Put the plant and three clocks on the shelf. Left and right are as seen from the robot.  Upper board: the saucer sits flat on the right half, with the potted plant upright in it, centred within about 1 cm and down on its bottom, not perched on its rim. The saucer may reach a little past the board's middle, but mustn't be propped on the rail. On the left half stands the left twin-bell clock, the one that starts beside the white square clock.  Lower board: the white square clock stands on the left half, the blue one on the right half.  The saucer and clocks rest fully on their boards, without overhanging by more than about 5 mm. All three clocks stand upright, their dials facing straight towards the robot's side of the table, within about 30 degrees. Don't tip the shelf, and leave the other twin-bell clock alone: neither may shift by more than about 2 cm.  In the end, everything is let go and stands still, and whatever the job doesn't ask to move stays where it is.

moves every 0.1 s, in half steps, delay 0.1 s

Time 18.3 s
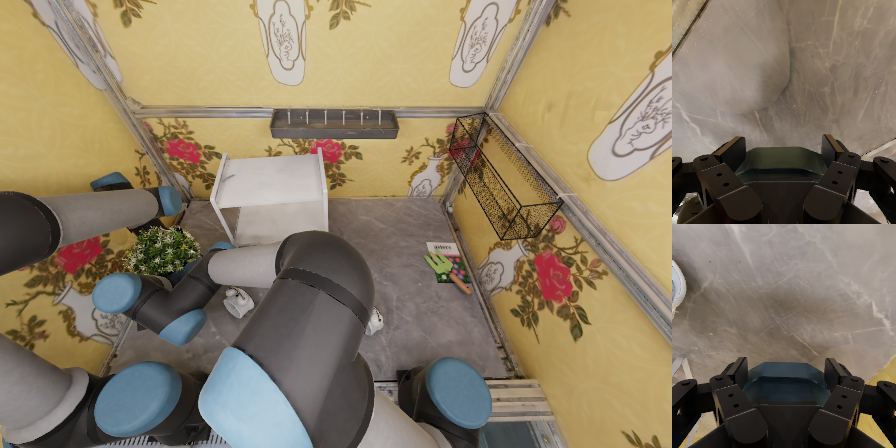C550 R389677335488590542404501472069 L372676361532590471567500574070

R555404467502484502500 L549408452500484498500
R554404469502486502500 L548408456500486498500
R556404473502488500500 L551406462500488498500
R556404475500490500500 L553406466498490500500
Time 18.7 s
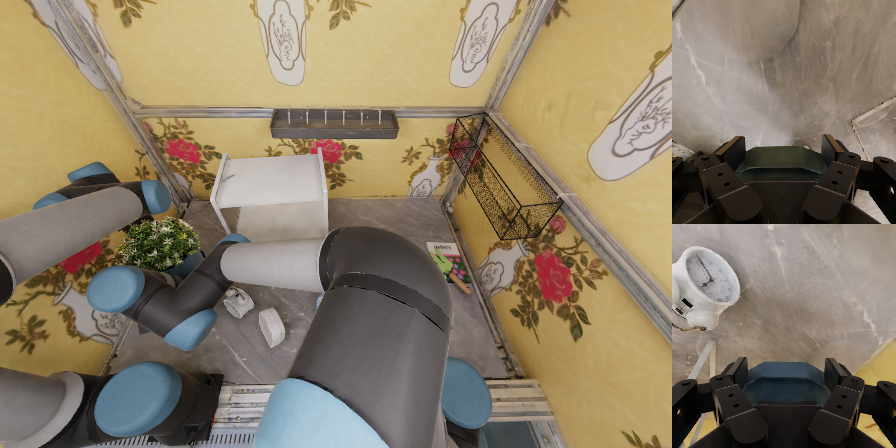C550 R399661329484590541407501463069 L380661353535590474559500580070

R559404481500490502500 L556404471500490500500
R558404485500490502500 L557404477500492500500
R562402490500492502500 L561402484502494498500
R562404492 L562402486500494498500
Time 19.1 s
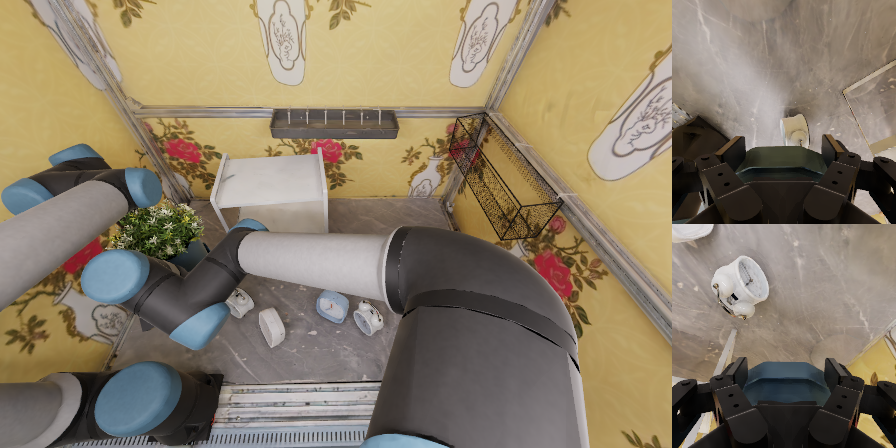C550 R411642325481590539410500456069 L390642348536590476554501584070

R563404496500496500500 L564402490
R563406498 L565402494
R564406504 L566404501
R563408508 L568404505502498500500
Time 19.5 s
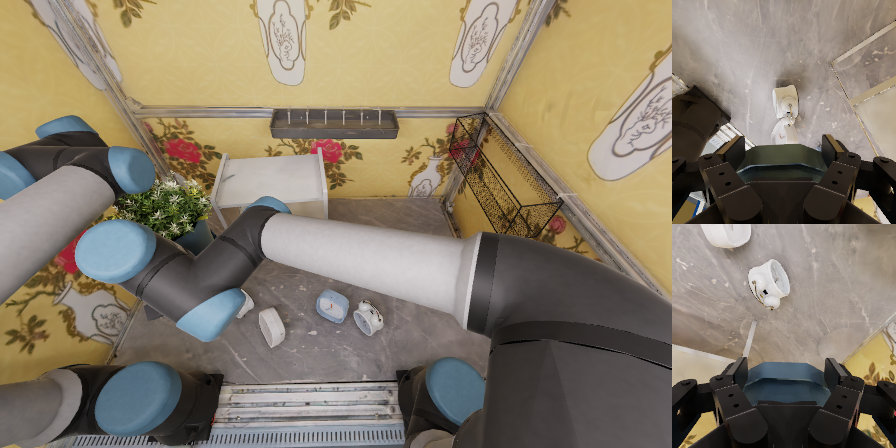C550 R422626324481590539411501455069 L401626347537590477552501585070

R565408514 L571406511
R566408517 L573408515
R568412523 L574412522500504498500
R567414529500502502500 L575414526
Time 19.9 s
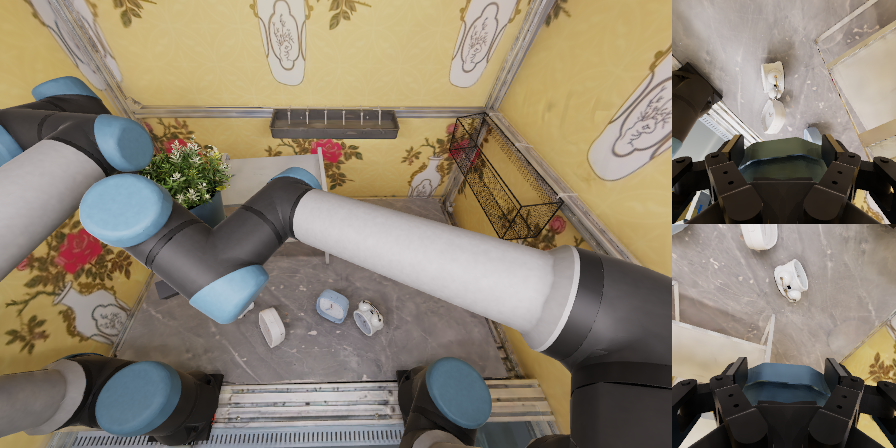C550 R434610327481590539411501455069 L413610350537590477552500586070

R568420537500504502500 L578420534500506498500
R567422541502506502500 L580426539500506500500
R543450528 L553454527
R519474512 L525478509
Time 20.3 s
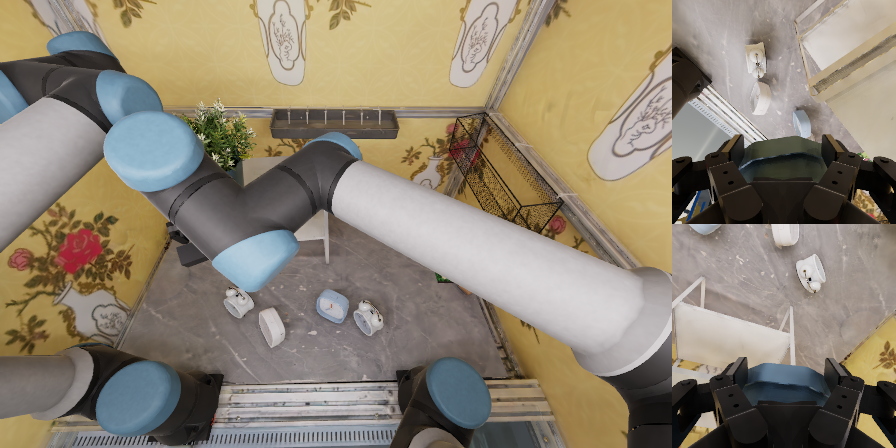C550 R445599333482590539410501457069 L424599356536590477554500584070

R498494502 L502496496
R498494502 L502496496
R498496502 L502496496
R498496502 L504498497
R498496502 L504498497
R498496502 L502496496
R498496502 L502496496
R498496502 L502496496
R498496502 L504498497
R498496502 L504498497
R505490507 L512492502
R512484514500502500500 L521484507
R520480519 L529480512500502498500
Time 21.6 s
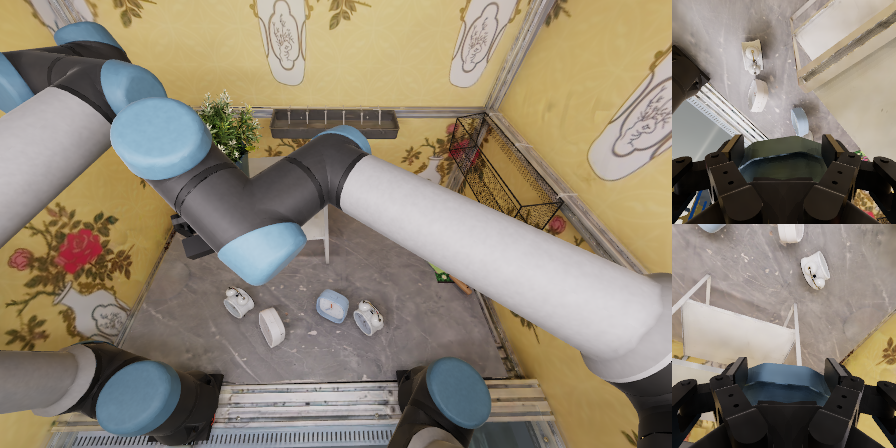C550 R447597334482590540409501458069 L427597357536590476555500584070

R520478519 L528480514
R518478516500502502500 L529482512498504498500
R518480518 L528482514
R520482521500504502500 L528484514498504500500
